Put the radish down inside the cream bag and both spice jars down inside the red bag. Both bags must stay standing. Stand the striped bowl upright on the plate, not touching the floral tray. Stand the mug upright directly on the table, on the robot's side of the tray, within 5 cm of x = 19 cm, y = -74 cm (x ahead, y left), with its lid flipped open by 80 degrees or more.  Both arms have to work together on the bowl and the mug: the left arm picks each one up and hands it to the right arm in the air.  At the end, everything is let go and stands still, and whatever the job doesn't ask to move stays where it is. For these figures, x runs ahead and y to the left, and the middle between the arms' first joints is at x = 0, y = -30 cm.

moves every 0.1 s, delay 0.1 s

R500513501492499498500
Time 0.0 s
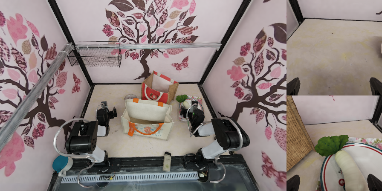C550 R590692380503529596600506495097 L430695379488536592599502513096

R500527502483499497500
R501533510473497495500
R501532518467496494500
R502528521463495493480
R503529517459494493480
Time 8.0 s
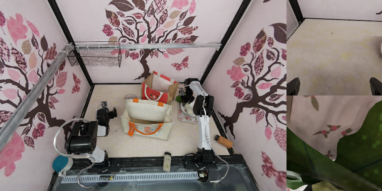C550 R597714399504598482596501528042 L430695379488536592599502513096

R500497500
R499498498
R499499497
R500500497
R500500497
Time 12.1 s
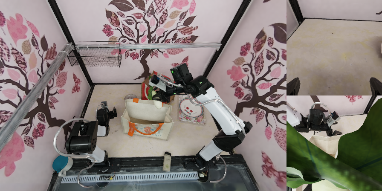C550 R509623349420558515515494599042 L430695379488536592599502513096

R455544508502496499500
R461557517502500495500
R464563521502501493500
R469565519502501493500
R472564517503501493500
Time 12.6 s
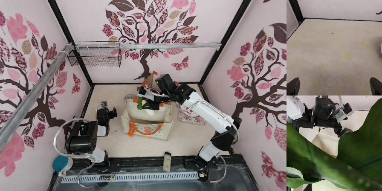C550 R498640346424564509508496600042 L430695379488536592599502513096

R476563514503501493500
R477562513503500494500
R480561512503500494500
R483560511503500494500
R485558510503499494500
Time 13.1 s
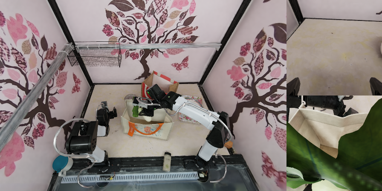C550 R494662347433574508509497600042 L430695379488536592599502513096

R486556508503499494500
R487552507503499495500
R488550506502498495500
R489544505502498496500
R490539504502498497500
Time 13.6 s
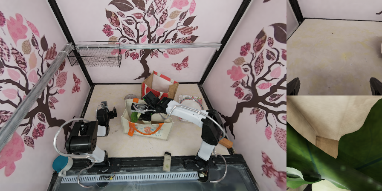C550 R493679348441580508510497599042 L430695379488537592599502513096

R492532502502498498500
R492527501501497499500
R492522501502497500514
R492520502502497500510
R492519501501497500505
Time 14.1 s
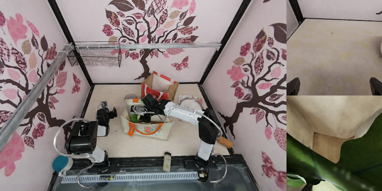C550 R493684348443582508510497599049 L430695379488537592599502513096

R492518501
R492518501
R492518501
R493516500
R495510500
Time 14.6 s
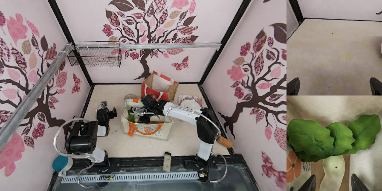C550 R492687349444582508509496600052 L430695379488537592599502513096

R497502500
R498498501
hold
hold
hold
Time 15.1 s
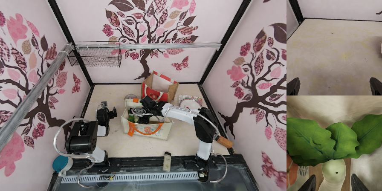C550 R491689349443582508507495600052 L430695379488537592599502513096

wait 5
R501495497
R502490496498500501500
R503475495498500503500
R502460495498500506500
R502440497499500510500
R500422500501500514500
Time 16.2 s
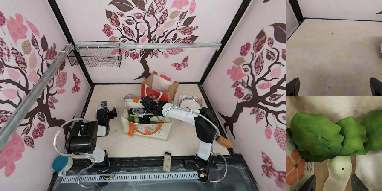C550 R492688346443582504506499600052 L430695379488537592599502513096

R502412501502500515500
R507411500502500515500
R515419488503498510500
R522427477505495505500
R530446455509489496500
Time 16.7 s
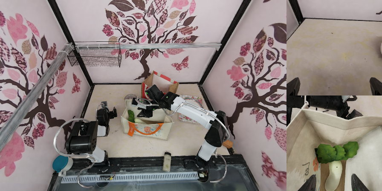C550 R493660346431572506504497600052 L430695379488537592599502513096

R535461439514483490500
R537482426517477484521
R540496426519475481520
R543516435519474478511
R544530442519474475500
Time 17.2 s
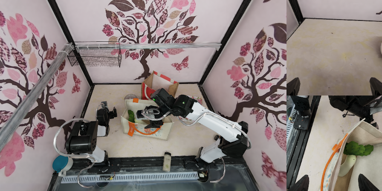C550 R503647320437578500476481595071 L430695379488537592599502513096

R543539452519474475500
R542542458519474475500
R542544465519474476500
R541544469519473477500
R540545474518473478500
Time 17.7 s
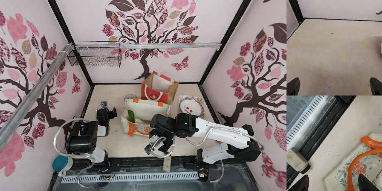C550 R517664297465594496436479574071 L430695379488537592599502513096

R539546476518473479500
R538545479517474480500
R538544480516474480500
R532537485514477483500
R526532489512480486500
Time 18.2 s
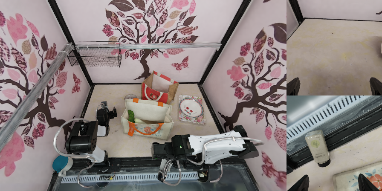C550 R532684283493600504409492541071 L430695379488537592599502513096

R519523495509487490500
R514516498507491492500
R508506503506495496500
R505502504505497497500
R504500506504498498500
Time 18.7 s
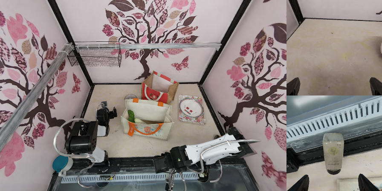C550 R538692279502600509404500526071 L430695379488537592599502513096

R504500506504499498500
R505500506504499497500
R505500506504499497500
R505500505503499497500
R505500504502499497500
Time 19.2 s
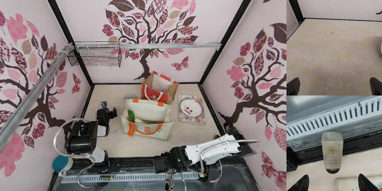C550 R538692279502599511403499526071 L430695379488537592599502513096

R505499502
R503499501
hold
hold
hold
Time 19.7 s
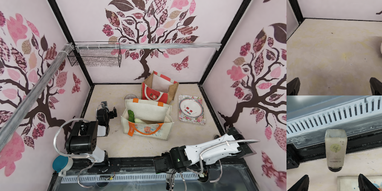C550 R539692280505599513403502525071 L430695379488537592599502513096

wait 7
R495504501504503502500
R491509502509505503500
R488522497514505503500
R485532493517505502500
R488529494514505502500
R493530497510505502500
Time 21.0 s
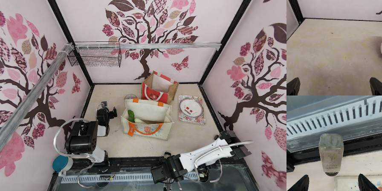C550 R536698278507597525403500524071 L430695379488537592599502513096

R497527500505504503500
R499527499503502502500
R500525498
R500521499
R502518500501501501500
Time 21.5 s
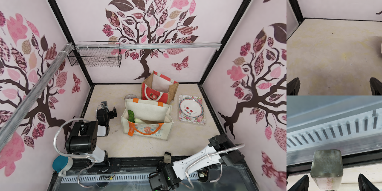C550 R535708277507595530403499525071 L430695379488537592599502513096

R503516501
R504515501501501499500
R505514501
R507513502502501498500
R509512503502501498500
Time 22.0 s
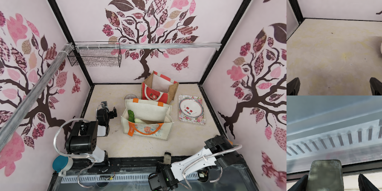C550 R535712277507595531403499525071 L430695379488537592599502513096

R509510503502501498500
R508508503502501498494
R506506502501501499494
R506506502501501499488
R506505502501501500488
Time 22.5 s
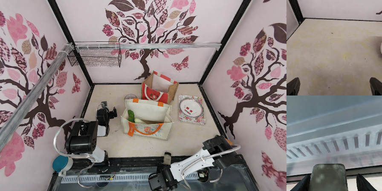C550 R536713277509595531403501525064 L430695379488537592599502513096

R506505502501501499488
R505504502501501499488
R502501501501501500488
R501501500501501500488
R501501500501501500488
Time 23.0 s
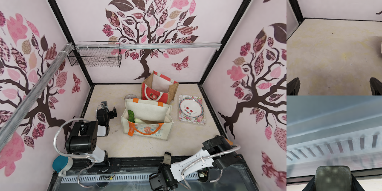C550 R537714277510594532403501526044 L430695379488537592599502513096

R501501500500501500494
R501501501500500500494
R501501500500500500494
R501501500500500500504
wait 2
R507492502500500497500
R512483504501501494500
R513462505501504495500
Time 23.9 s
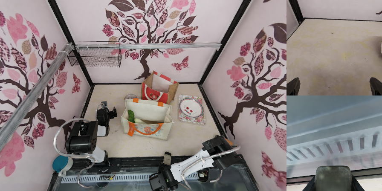C550 R538714277510594533404501526043 L430695379488537592599502513096

R510441504500507497500
R494417505494518510500
R485404508490528519500
R485400516488535524500
R488401518487536525500
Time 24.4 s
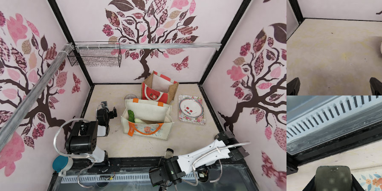C550 R534692280504596526410492543043 L430695379488537592599502513096

R490405521486535525500
R489407523486535526500
R488409530486534528500
R487410535487533530500
R487416548488532531500
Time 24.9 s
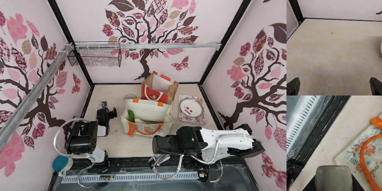C550 R525656291478596516446475581043 L430695379488537592599502513096

R486420558490532532500
R484433572492531530500
R481445579494529528500
R481458586495526526500
R481462590497525528500
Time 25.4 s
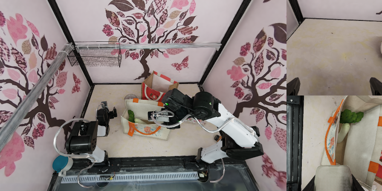C550 R521632321457587523499474597043 L430695379488537592599502513096

R482465594499523529500
R483465596501522530500
R484466598502520530500
R486468600504520531500
R489470598505519530500
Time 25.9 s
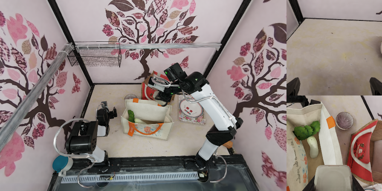C550 R520630361450579535541486590043 L430695379488537592599502513096

R492471595507518530500
R493470591509516530500
R496470588510515529500
R498472583511514527500
R500473579511513525500
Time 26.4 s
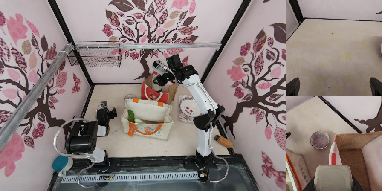C550 R521634398444567549566501575043 L430695379488537592599502513096

R503490563508512516500
R506505551505511508500
R508523533501509498500
R510533524499509492500
R512538517497508488500
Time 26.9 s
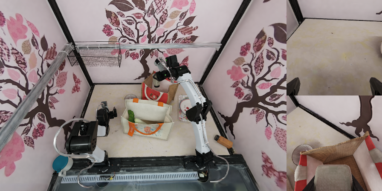C550 R524647418448566555578509563043 L430695379488537592599502513096

R513543513496508485500
R513548510495507484500
R513548508495505483500
R513544506496504483500
R514542506496503482500
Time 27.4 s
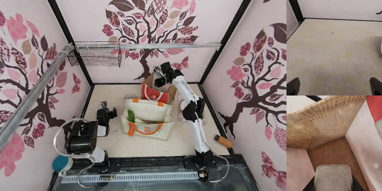C550 R530671420469582548584501554043 L430695379488537592599502513096

R514539505497502483500
R514535504497501483500
R513527503499500485500
R511523504500499486500
R508517504501498489500
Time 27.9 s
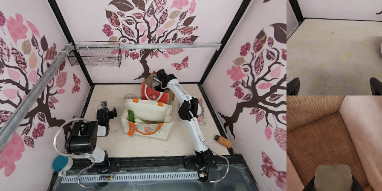C550 R535691419489592537585489552043 L430695379488537592599502513096

R505515505501498491500
R503510504501498494500
R500506505501498496500
R498497506503498498515
R497491507505498499515
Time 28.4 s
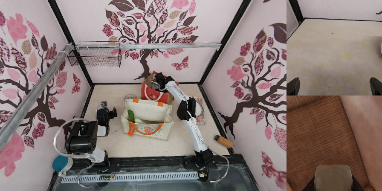C550 R538700418498595533583484553045 L430695379488537592599502513096

R497488507505498500511
R497488507505498500500
R497485508506498501500
R497485508506498501500
R496485507505498501500
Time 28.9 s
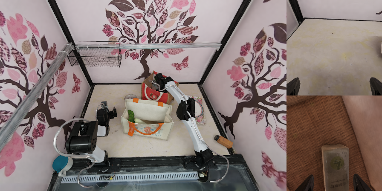C550 R538701418499595532583483553057 L430695379488537592599502513096

R497486506504498501500
R497487504504499501500
R499494501
hold
R500496499
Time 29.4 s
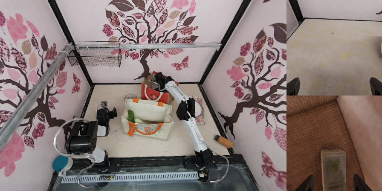C550 R537699420498593536582481554057 L430695379488537592599502513096

R500493501
R500493501
R500494501
R500497501
hold
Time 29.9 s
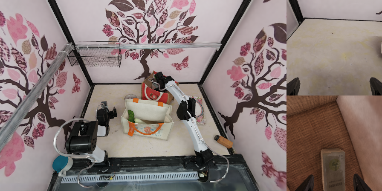C550 R537697420497593537582481554057 L430695379488537592599502513096

R500503500
R500503500
R501503500
R497497501500500503500
R493491502501500506500
R486475504504499512500
R481460506506499518500
R476441507510498523500
R474426508513497527500
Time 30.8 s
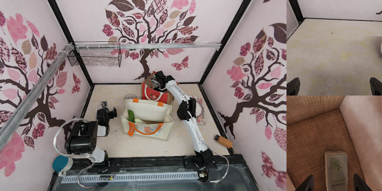C550 R534693420490592538582486555057 L430695379488537592599502513096

R473414508515496528500
R474413506515495529500
R478418502514493527500
R482422497513491525500
R506437481506489516500
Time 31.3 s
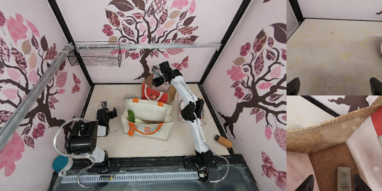C550 R525663421463576553581499559057 L430695379488537592599502513096

R527454468500488507500
R552478455493489498500
R565494448489489493500
R568506443487489491511
R566510443487488491511
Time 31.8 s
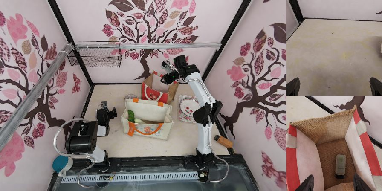C550 R542646408456575549576503565060 L430695379488537592599502513096

R563517442487488491510
R562519442487487491500
R562523441487488491500
R561525442488488492500
R560529441488488492500
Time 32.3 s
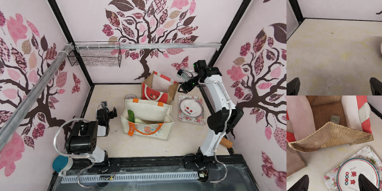C550 R571651388465587534571501570072 L430695379488537592599502513096

R559530442489488493500
R558532443490488492500
R559534444490488491500
R560535444490489490500
R560536444490489489500
